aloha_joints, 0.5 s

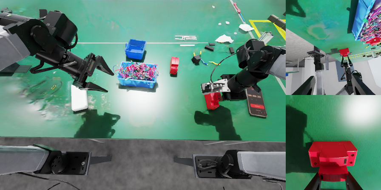R joints -6 89 61 -58 0 -98, 273 -334 70, 6 0 -100, 100 3 6, 41. L joints -15 88 77 -68 44 -91, 260 123 190, -7 -69 -72, 96 -25 15, 63. Camera 33 -9 561, 43 1 -90, 2 -100 -1
[-0.266, 1.542, 1.338, -1.190, 0.769, -1.590, 0.69, -0.105, 1.549, 1.057, -1.008, 0.007, -1.705, 0.45]

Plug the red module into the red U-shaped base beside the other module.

[-0.266, 1.542, 1.338, -1.190, 0.769, -1.590, 0.70, -0.099, 1.596, 1.064, -1.001, 0.017, -1.700, 0.33]
